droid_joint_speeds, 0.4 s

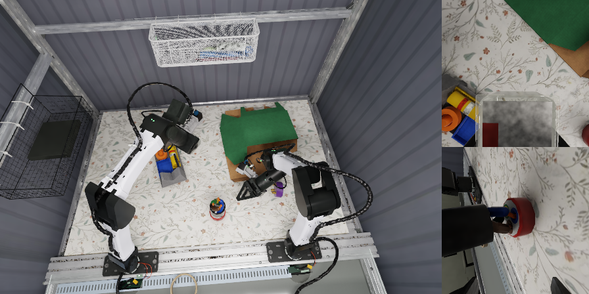R joints 10 103 55 -65 -57 -33, 198 -128 75, -35 79 -50, 31 -41 -86, 61. L joints -31 112 115 -70 4 8, 383 58 207, 31 -26 -92, -65 -76 0, 53. Camera -87 -37 962, 51 -2 -86, -7 -100 -1

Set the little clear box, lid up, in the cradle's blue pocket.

[0.00, 0.00, 0.00, 0.00, 0.00, 0.00, 0.36, 0.17, -0.25, -0.29, 0.06, -0.23, -0.49, 0.47]
